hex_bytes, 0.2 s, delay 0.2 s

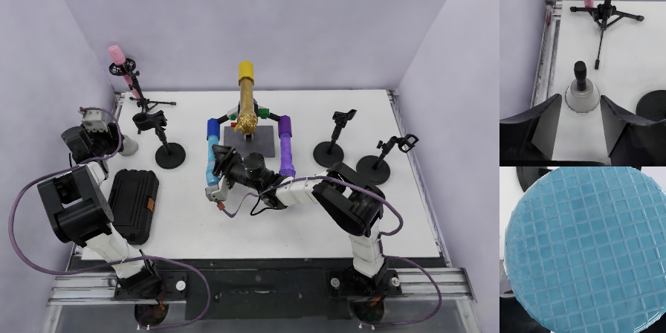R -113 795 520, -85 21 48, -20 -98 7, 49. L -468 817 609, -3 34 94, 100 0 3, 50. Camera 948, -1 86 51, 100 1 0

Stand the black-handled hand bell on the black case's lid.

7EF7F87F88027F28097B8800800800800800800766
